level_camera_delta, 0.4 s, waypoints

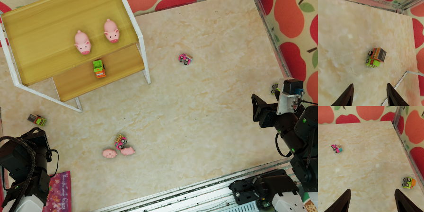R 318 588 138, -10 58 81, 99 0 13, 69. L -409 695 26, -44 71 56, 1 -61 79, 51. Camera 769, 0 98 19, 100 0 0

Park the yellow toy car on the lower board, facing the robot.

R500500500500500500501 L500487521484509580495
